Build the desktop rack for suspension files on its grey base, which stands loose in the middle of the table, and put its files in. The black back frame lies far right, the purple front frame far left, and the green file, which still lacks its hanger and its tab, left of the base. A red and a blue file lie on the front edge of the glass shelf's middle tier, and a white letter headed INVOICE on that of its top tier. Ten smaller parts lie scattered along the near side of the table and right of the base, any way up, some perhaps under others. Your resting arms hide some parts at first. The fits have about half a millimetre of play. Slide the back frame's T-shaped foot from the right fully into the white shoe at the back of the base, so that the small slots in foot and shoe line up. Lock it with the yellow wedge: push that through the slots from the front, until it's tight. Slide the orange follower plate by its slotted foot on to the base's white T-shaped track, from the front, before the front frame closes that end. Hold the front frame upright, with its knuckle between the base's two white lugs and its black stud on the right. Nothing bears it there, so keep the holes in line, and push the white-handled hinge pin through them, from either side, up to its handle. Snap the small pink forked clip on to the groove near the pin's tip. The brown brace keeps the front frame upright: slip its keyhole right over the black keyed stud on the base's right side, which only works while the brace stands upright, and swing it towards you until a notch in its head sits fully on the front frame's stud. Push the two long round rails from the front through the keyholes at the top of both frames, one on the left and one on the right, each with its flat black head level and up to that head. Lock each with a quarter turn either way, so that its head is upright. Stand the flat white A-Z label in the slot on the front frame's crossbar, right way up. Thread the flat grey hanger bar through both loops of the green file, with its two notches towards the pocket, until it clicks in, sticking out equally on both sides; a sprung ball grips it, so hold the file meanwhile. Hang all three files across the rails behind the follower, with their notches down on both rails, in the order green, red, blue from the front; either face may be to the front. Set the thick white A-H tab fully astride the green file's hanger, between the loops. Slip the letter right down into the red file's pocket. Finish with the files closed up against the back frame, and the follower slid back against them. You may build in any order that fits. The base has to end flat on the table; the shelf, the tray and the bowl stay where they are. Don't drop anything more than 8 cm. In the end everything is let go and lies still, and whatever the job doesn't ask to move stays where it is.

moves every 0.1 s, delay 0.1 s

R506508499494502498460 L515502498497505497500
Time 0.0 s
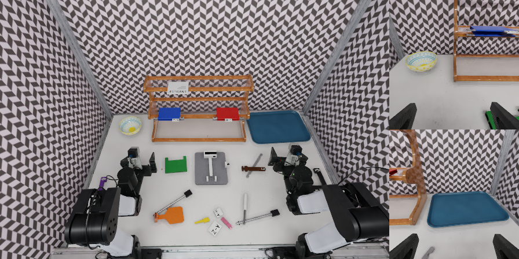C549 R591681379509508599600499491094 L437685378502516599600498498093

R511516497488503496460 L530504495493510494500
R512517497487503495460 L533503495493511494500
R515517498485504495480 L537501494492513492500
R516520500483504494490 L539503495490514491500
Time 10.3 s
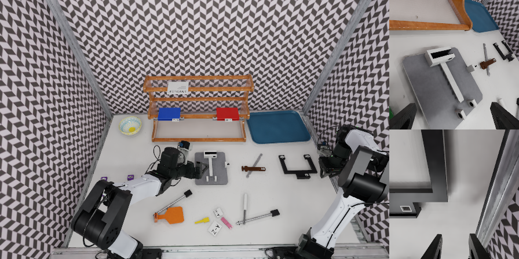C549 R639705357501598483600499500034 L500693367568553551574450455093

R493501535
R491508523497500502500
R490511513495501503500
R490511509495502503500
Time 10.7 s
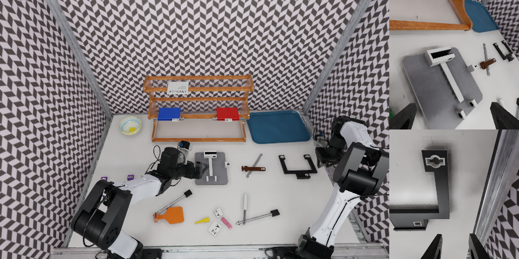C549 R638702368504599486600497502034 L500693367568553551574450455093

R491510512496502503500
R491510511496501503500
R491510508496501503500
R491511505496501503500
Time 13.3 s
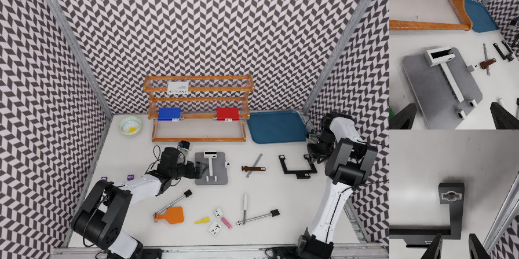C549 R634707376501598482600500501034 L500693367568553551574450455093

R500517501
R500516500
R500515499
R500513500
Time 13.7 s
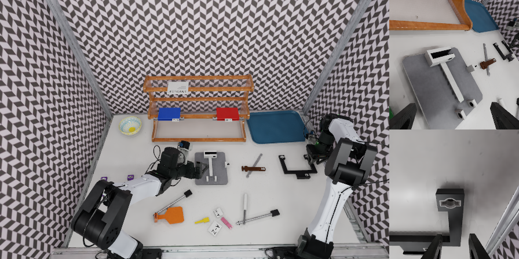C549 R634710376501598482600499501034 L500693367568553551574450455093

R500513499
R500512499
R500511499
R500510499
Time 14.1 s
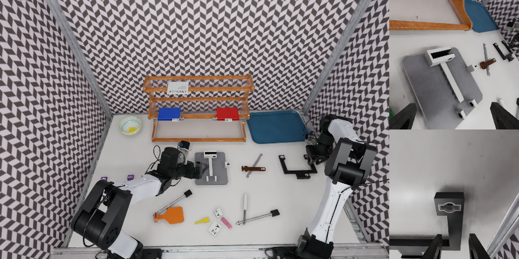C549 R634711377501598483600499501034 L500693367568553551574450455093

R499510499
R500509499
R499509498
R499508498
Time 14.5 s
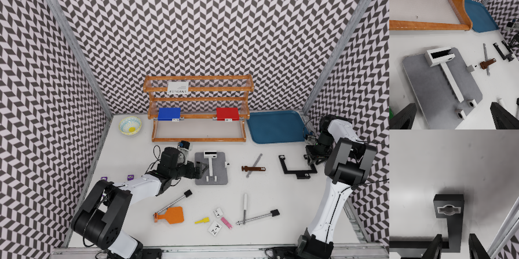C549 R634712377501598483600499501034 L500693367568553551574450455093

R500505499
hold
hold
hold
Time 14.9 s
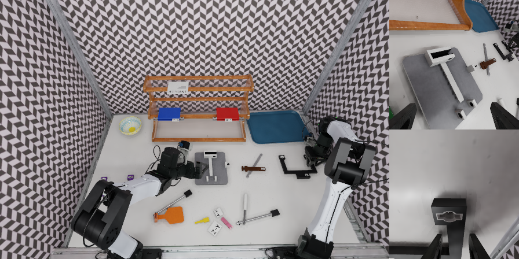C549 R634714376501598482600499501034 L500693367568553551574450455093

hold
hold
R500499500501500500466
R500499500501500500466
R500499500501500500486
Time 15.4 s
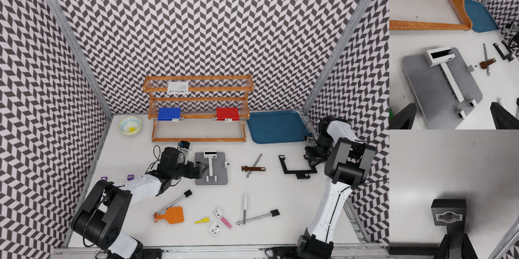C549 R634714376501598482600499501015 L500693367568553551574450455093

R500499500500500499486
R500499500500500499486
R500495500
R500490500
R500480500
R500470500
R501467506509500499490
R502466512517500497490
R499466516524500496490
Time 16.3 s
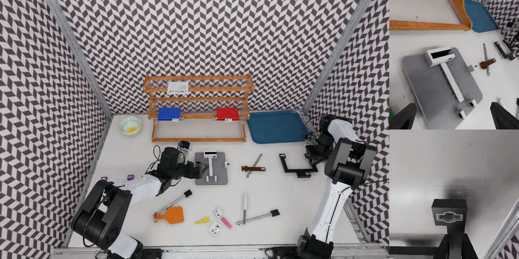C549 R634711376501599484600499501016 L500693367568553551574450455093

R500463524530499495490
R499462531534499495490
R497462534535499495490
R489461531535498496490
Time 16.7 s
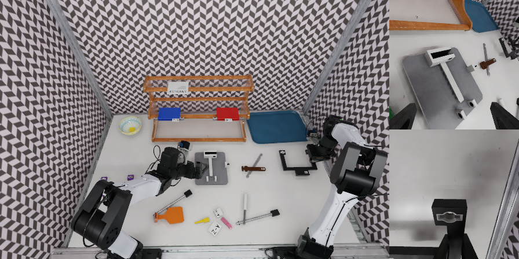C549 R631705378503600505600497500016 L500693367568553551574450455093

R483458528536498497490
R475455527536498498490
R472452528537498499490
R470453529537498499490
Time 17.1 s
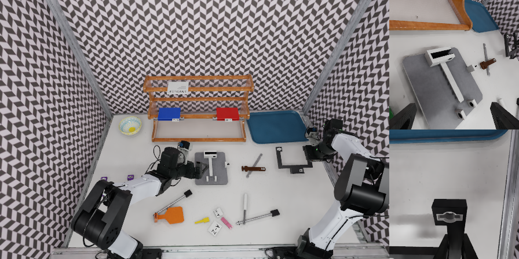C549 R624699378504595530600496501016 L500693367568553551574450455093

R467454527537499500490
R464459522533500501490
R463462518531500502490
R470456526532501501490
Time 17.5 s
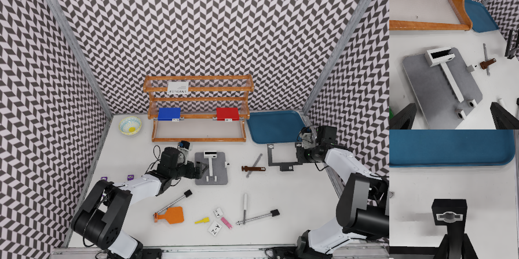C549 R612694379502585552600496502016 L500693367568553551574450455093

R477448534535501500490
R476444537537502500490
R472444532538502500490
R477449525532503500490
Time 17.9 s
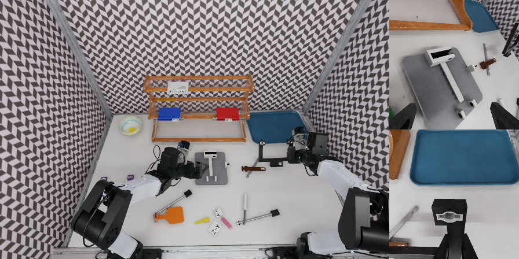C549 R600690382499572570600498503016 L500693367568553551574450455093

R475449523531504501490
R473448523532505502490
R473452519530504503490
R472452518530504504490
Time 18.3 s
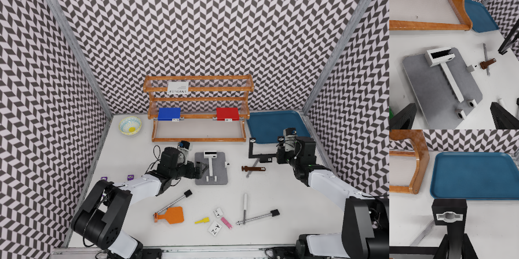C549 R589687384497558581600499505016 L500693367568553551574450455093

R472449518532506504490
R475450517530506504490
R472455516529506505490
R472460517527507506490
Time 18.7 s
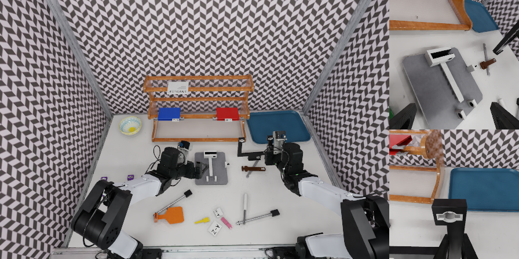C549 R577683385494543590600500507015 L500693367568553551574450455093

R477465514523507506490
R476468513523507506490
R476467514524508506490
R471475513522507505490
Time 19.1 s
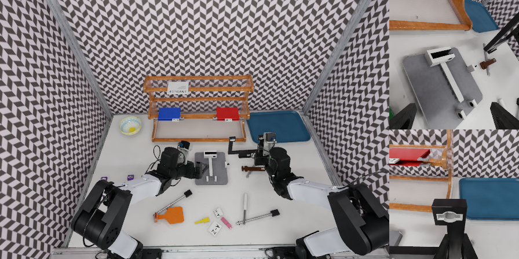C549 R566683386494533594600500506015 L500693367568553551574450455093

R470480512519506504490
R476480512517507504490
R480479513516507504490
R485474515516507505490
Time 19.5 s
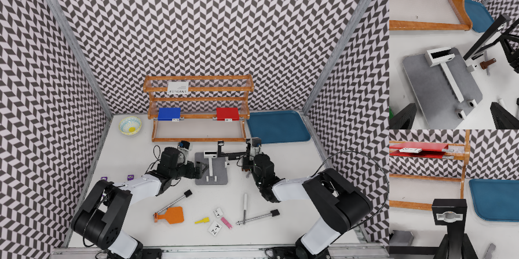C549 R555690386495528596600497507016 L500693367568553551574450455093

R487471516516506505490
R490471516515505505490
R491473514514505505490
R493474513513504505490
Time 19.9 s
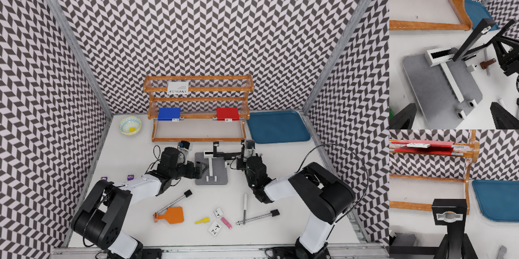C549 R551692387497525597600496504015 L500693367568553551574450455093

R494474512512504505490
R495473512511503505490
R495473512511503505490
R495474511511503505490
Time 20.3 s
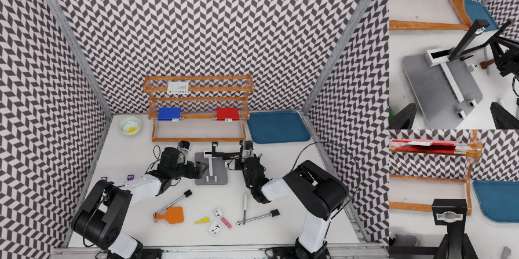C549 R550693388498523597600495504016 L500693367568553551574450455093

R495475511510503505490
R496476510510503504490
R496477510509503504490
R495480510509503504490
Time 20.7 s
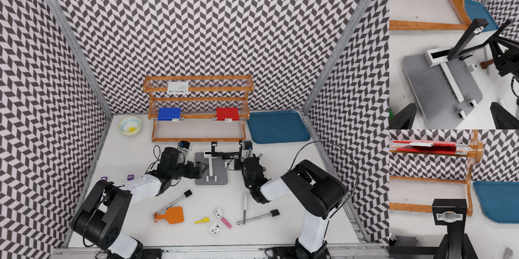C549 R549693388498522598600495503016 L500693367568553551574450455093

R493483510509503504490
R493485509508502504490
R493487509508502504490
R493489508507502503490
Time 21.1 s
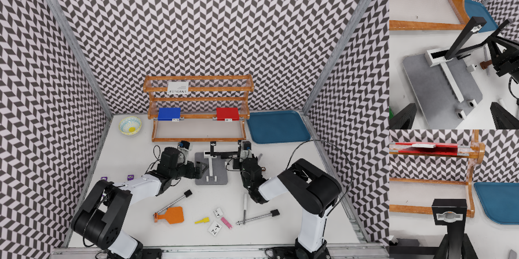C549 R548693389498520598600496503016 L500693367568553551574450455093

R492492508506502503490
R493492507505502503490
R496491506505502502490
R497491506504502502490
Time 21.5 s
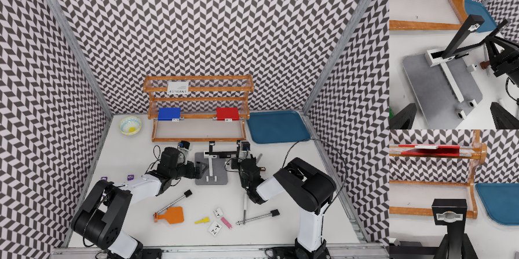C549 R546693389498518598600498502016 L500693367568553551574450455093

R497491506504502501490
R498491506504502501490
R497491506504502501490
R498491505504502501490
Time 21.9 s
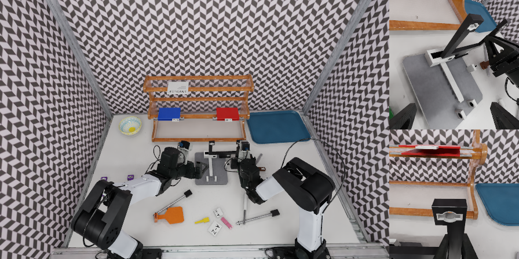C549 R546693390498517598600498502016 L500693367568553551574450455093

R499491503503501501490
R500491502503501501490
R501492502503501502490
R500492502503501502490
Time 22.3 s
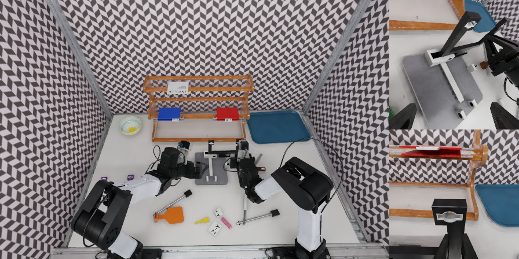C549 R546693390499517599600497501016 L500693367568553551574450455093

R500492502502500502490
R500494501
R500496500
R500496500
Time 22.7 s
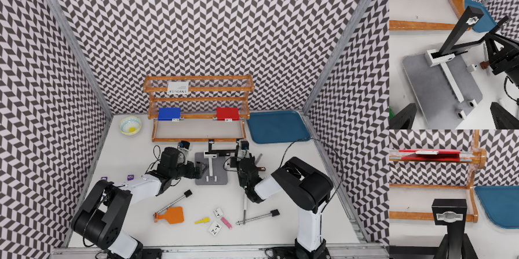C549 R546692391500515599600498500016 L500693367568553551574450455093

R500496500
R500496500
R500497500
R500497500
R500497500
R500497500
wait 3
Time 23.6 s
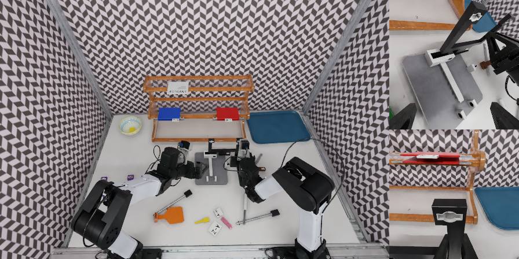C549 R546691391500514599600499500016 L500693367568553551574450455093

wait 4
R499503500
R498504500
R498506500
R497508500
R496509500500500499490
R495511500
R495512500
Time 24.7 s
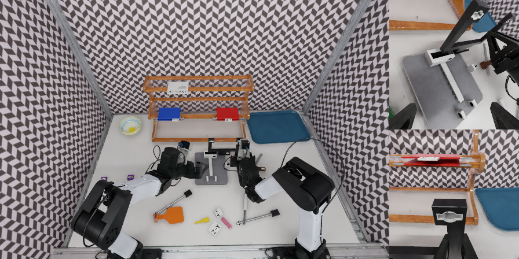C549 R545691391500513599600499501016 L500693367568553551574450455093

R495512500
R495509500
R495509500
R495509500
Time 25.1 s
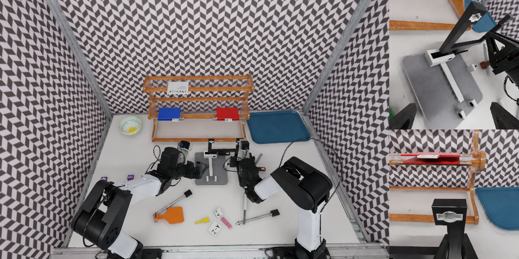C549 R545691391499513599600499501016 L500693367568553551574450455093

R495509500
R497508500
R500504500
hold
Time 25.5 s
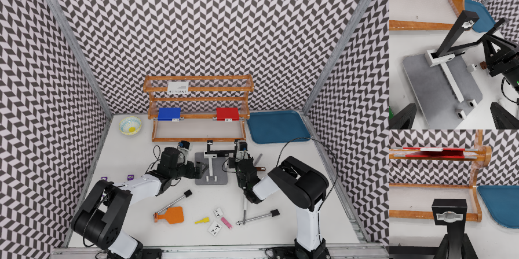C549 R544694391499514599600498502016 L500693367568553551574450455093

hold
hold
hold
hold
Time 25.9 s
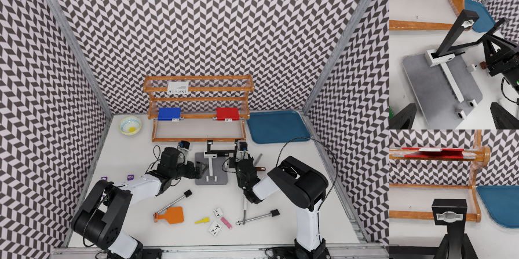C549 R544694391499514599600498501016 L500693367568553551574450455093

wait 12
R499501499
R498501499
R497501499
R497502500
R497502500
R497502500
R498502500
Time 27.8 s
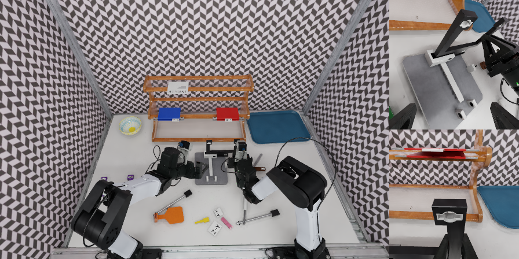C549 R543694391499514599600498501016 L500693367568553551574450455093

R499502500
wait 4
R500502499
R499502499
R498502499
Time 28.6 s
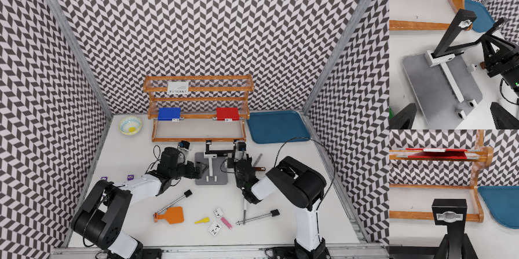C549 R543694391499514599600498501016 L500693367568553551574450455093

R497502500
R497502500
R497502500
R496502500
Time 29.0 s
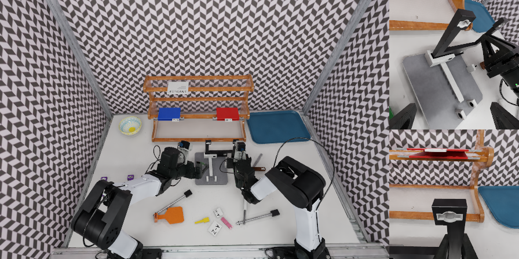C549 R542694391500513599600498500016 L500693367568553551574450455093

R495502500
R496502500
R496502501
R496502501
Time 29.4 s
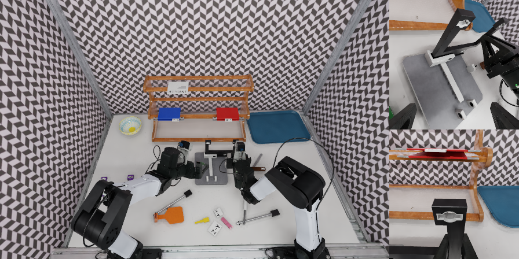C549 R542693390501513599600498499016 L500693367568553551574450455093

R496502501
R496502501
R496502501
R497502501
R497502501
R496502501
R497502501
R497502501
R497502501
R497502501
R497502500
R498502499
R498503500
R497503500
R497504500
R496504500
R496504500
R496504500
R496504500
R496504500
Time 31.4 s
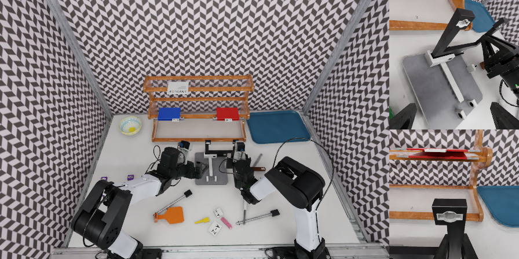C549 R542693390502513599600498499015 L500693367568553551574450455093

R496504500
R496504500
R496504500
R496504500
R496504500
R496504500
R496504500
R496504500
R496504500
R496504500
R496504500
R496504500
R496504500
R496504500
R496504500
R498502500500499500490
R500500500500500500490
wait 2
R503500500
R506500500
R508500500
R509500500
R510500500
R511500499
R513500499
R515500498
R514500497
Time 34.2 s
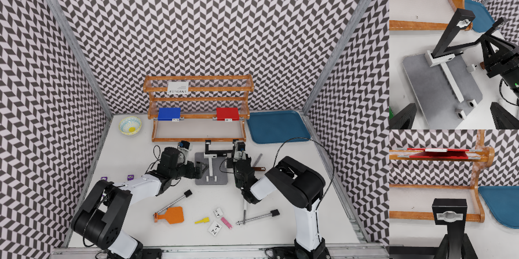C549 R542694391499513599600498501015 L500693367568553551574450455093

R514500497
R513500496500503499490
R513500496500503499490
R513500496500503499490
R513500496500503499490
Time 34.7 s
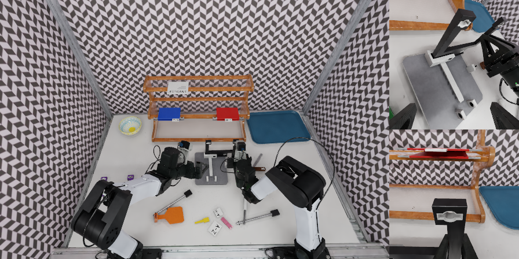C549 R542694391498513599600499502016 L500693367568553551574450455093

R512500497500503499490
R509499498
R506499499
R504499499
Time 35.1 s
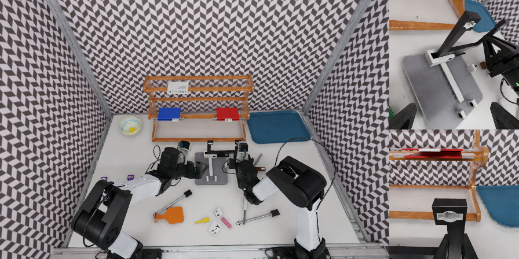C549 R545694390500513599600499500016 L500693367568553551574450455093

R502500500
hold
hold
hold
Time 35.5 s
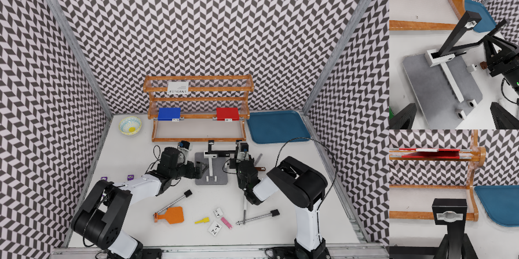C549 R545694390501513599600498499016 L500693367568553551574450455093

R498500501
R496501501500499500490
R495500501500498500490
R493500502
R493500502
R493500502
R494500502
R494501502
R495501502
R495501501
R496501501
R497501501
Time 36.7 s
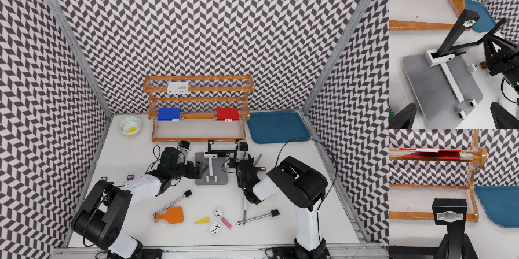C549 R545693391501513599600498499016 L500693367568553551574450455093

R498501500
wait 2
R498501500500499500490
R497501500
R497501500
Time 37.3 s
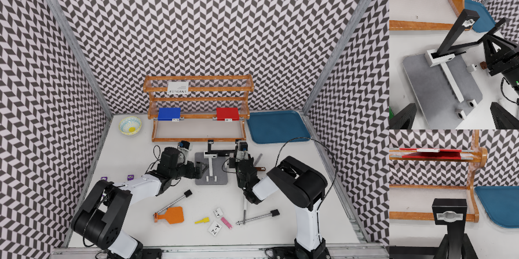C549 R545693391501513599600498499016 L500693367568553551574450455093

R498501499
R498501499
R498501499
R498501499
R498501499
R498501499
R498501499
R498501499
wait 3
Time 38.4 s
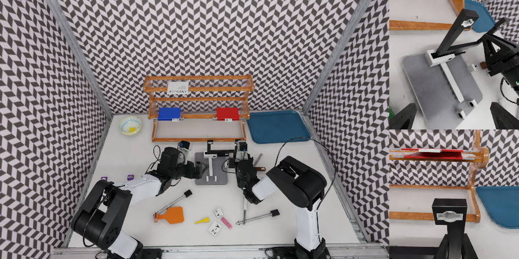C549 R544693391500513599600498500016 L500693367568553551574450455093

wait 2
R502501500
R504501501
R503501501
R503501501
R503501501
R503501501
R503501501
R503501501
R503501500
R502501500
R502501500
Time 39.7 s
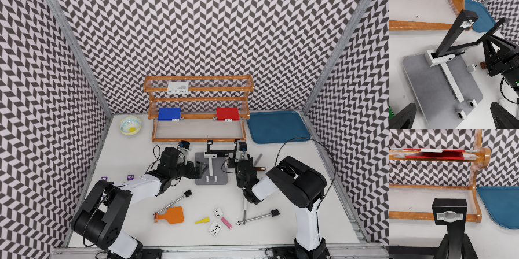C549 R544693391500513599600498501016 L500693367568553551574450455093

R502501499
R502501499
R502501499
R502501499
R502501499
R502501499
hold
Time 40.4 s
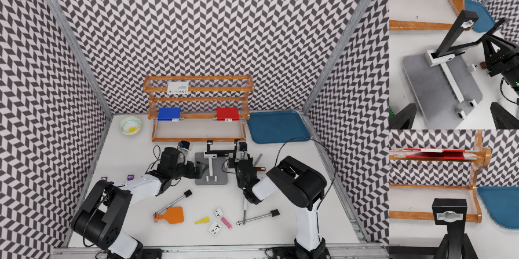C549 R544694391499513599600498501016 L500693367568553551574450455093

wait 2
R499501499
R497501499
R496501499
R497502500
R496502500
R495502500
R496502500
R496501500
R496502500
R496502500
R496501500
R496501500
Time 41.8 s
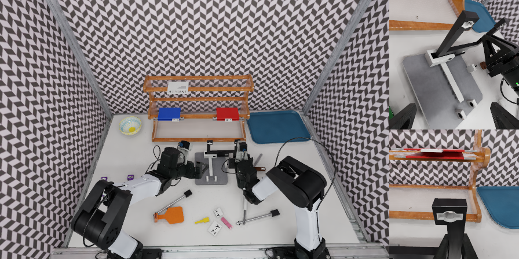C549 R544694391500513599600498501016 L500693367568553551574450455093

R495502501
R495502501
R495502500
R496502499
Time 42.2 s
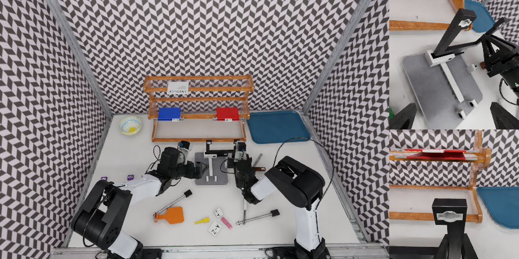C549 R543693391501512599600498500016 L500693367568553551574450455093

R495502499
R494502500
R493502500
R493502500
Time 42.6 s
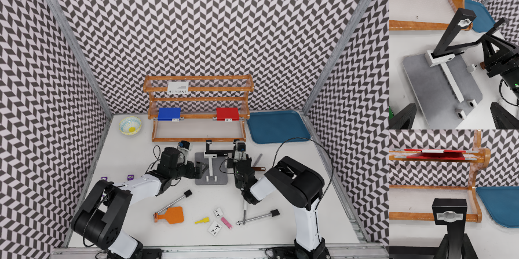C549 R543693391502512599600498498016 L500693367568553551574450455093

R493502501498497501490
R493502501498497501490
R493502501498497501490
R493502501498497500490
